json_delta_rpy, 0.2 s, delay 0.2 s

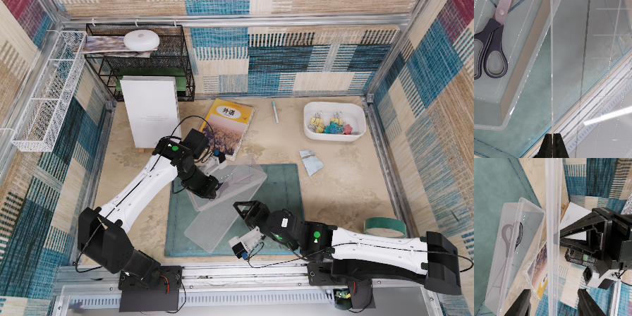R 158 9 208, 55 73 -41, 25 33 91, 39. L 222 97 173, -15 -40 -91, -55 -73 41, 1. Camera -87 11 997, 47 1 -88, -2 -100 -2

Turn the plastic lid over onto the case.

{"right": {"position": {"x": -0.8, "y": 0.7, "z": 1.4}, "rotation": {"roll": 0.3, "pitch": 0.0, "yaw": 0.2}, "grip": 0.45}, "left": {"position": {"x": 0.6, "y": 0.3, "z": -0.4}, "grip": 0.00}}
